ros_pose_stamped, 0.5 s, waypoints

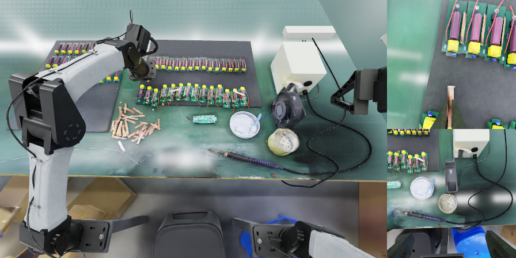R 272 -359 304, 45 0 -89, -2 -100 -1, 92. L 576 167 44, 48 5 -87, 13 -99 1, 6. Camera 81 -45 566, 43 2 -90, 2 -100 -1
right_pose: {position: {x: 0.2723, y: -0.3586, z: 0.3040}, orientation: {x: -0.973, y: 0.008, z: -0.232, w: 0.002}}
right_gripper: {position: 0.0922}
left_pose: {position: {x: 0.5761, y: 0.1665, z: 0.0436}, orientation: {x: -0.966, y: -0.063, z: -0.251, w: 0.009}}
left_gripper: {position: 0.0063}

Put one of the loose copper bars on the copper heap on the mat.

right_pose: {position: {x: 0.2724, y: -0.3586, z: 0.3040}, orientation: {x: -0.973, y: 0.008, z: -0.232, w: 0.002}}
left_pose: {position: {x: 0.5794, y: 0.1658, z: 0.0520}, orientation: {x: -0.963, y: -0.064, z: -0.263, w: 0.009}}
left_gripper: {position: 0.0030}
